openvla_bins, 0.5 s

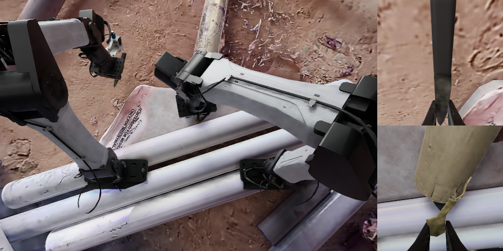R 22 -43 570, 2 20 98, 98 -17 2, 22. L -273 -186 691, 0 19 98, 98 20 -3, 16. Camera 703, 0 -17 -99

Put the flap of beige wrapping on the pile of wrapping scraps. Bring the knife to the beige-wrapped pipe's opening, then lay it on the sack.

128 129 128 128 128 128 40 128 128 128 128 128 128 27
